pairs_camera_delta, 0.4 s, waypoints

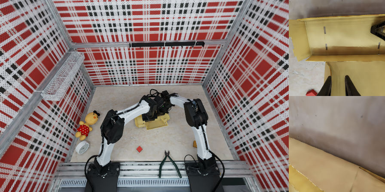R 106 163 993, -50 65 58, 82 15 55, 0. L 32 176 870, -1 54 84, 98 -14 11, 24. Camera 884, -2 -64 -77

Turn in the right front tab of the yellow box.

R: position x=+5 y=+9 z=+5 rotation rx=-0.5 ry=+2.3 rz=-1.9 | L: position x=-43 y=-26 z=+25 rotation rx=-8.3 ry=+3.1 rz=-4.2 grip=-24
